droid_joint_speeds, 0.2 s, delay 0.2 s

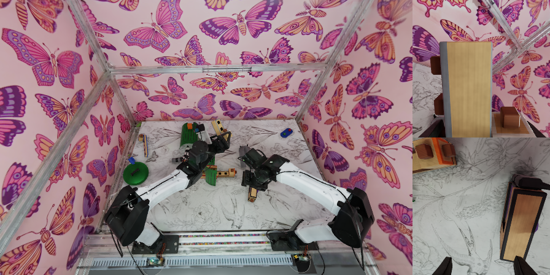R joints 39 82 63 -60 -1 50, 218 -127 116, 13 14 -98, -19 -97 -16, 57. L joints -41 87 56 30 -5 -47, 379 -4 294, 81 -59 -3, -38 -57 73, 74. Camera -105 73 888, 62 0 -78, -2 -100 -1

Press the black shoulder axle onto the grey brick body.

[0.01, 0.03, -0.07, 0.02, 0.02, 0.05, 0.39, 0.00, 0.00, 0.00, 0.00, 0.00, 0.00, 0.65]
